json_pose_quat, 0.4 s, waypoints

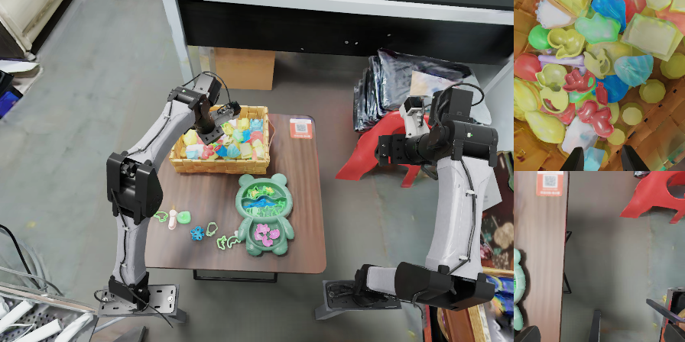R 280 -355 314, 48 0 -88, -2 -100 -1, 92. L 462 115 142, 29 -13 -95, -82 -55 -18, 30. Camera -120 9 933, 49 -3 -87, -3 -100 2
{"right": {"position": [0.280, -0.355, 0.314], "rotation": [0.002, -0.968, 0.009, -0.250], "gripper": 0.092}, "left": {"position": [0.462, 0.115, 0.142], "rotation": [0.014, -0.865, 0.476, -0.158], "gripper": 0.030}}

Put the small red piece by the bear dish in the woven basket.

{"left": {"position": [0.456, 0.118, 0.167], "rotation": [0.016, -0.863, 0.476, -0.168]}}
